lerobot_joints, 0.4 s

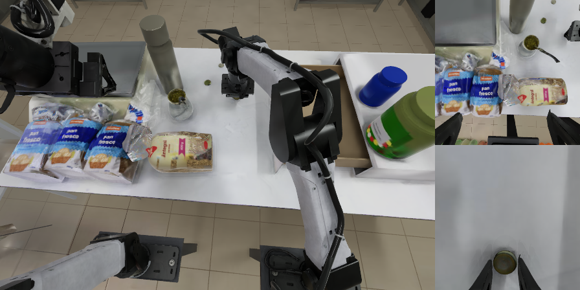R joints 23 144 124 -54 9 20, 521 -16 20, 32 -2 -95, 2 -100 3, 26. L joints 13 78 99 -84 6 11, 277 257 313, 47 0 -88, 2 -100 1, 92. Camera 52 -1 566, 44 6 -90, 8 -100 -3
{"right_j1.pos": 22.6, "right_j2.pos": 144.4, "right_j3.pos": 124.2, "right_j4.pos": -53.6, "right_j5.pos": 8.6, "right_j6.pos": 20.2, "right_grip.pos": 28, "left_j1.pos": 13.0, "left_j2.pos": 77.9, "left_j3.pos": 99.3, "left_j4.pos": -84.4, "left_j5.pos": 6.4, "left_j6.pos": 10.7, "left_grip.pos": 100}

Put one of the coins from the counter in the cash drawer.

{"right_j1.pos": 22.5, "right_j2.pos": 144.4, "right_j3.pos": 127.7, "right_j4.pos": -53.7, "right_j5.pos": 9.0, "right_j6.pos": 20.1, "right_grip.pos": 24, "left_j1.pos": 13.0, "left_j2.pos": 77.9, "left_j3.pos": 99.3, "left_j4.pos": -84.4, "left_j5.pos": 6.4, "left_j6.pos": 10.7, "left_grip.pos": 100}
